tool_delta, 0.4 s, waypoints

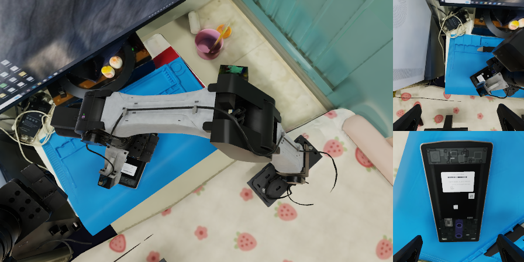R -165 649 137, 0 100 1, -94 -1 34, 94. L -266 400 3, -30 87 38, 78 -1 63, 95. Camera 868, 0 97 26, 100 0 0

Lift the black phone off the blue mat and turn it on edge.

R503504549502501497501 L500500500
